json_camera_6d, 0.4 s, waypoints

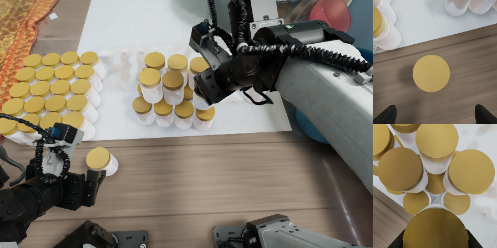R 51 -94 454, -35 -1 94, 79 -54 29, 55. L -227 103 416, 10 -10 99, 98 19 -8, 83. Camera 550, 2 -46 -89
{"right": {"position": [0.051, -0.094, 0.454], "rotation": [-0.501, -0.843, -0.197, 0.790, -0.538, 0.293], "gripper": 0.055}, "left": {"position": [-0.227, 0.103, 0.416], "rotation": [0.178, -0.977, -0.119, 0.979, 0.188, -0.076], "gripper": 0.083}}

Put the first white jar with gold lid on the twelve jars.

{"right": {"position": [0.046, -0.100, 0.458], "rotation": [-0.496, -0.841, -0.216, 0.787, -0.540, 0.297], "gripper": 0.042}, "left": {"position": [-0.232, 0.100, 0.423], "rotation": [0.167, -0.977, -0.134, 0.983, 0.175, -0.049], "gripper": 0.082}}
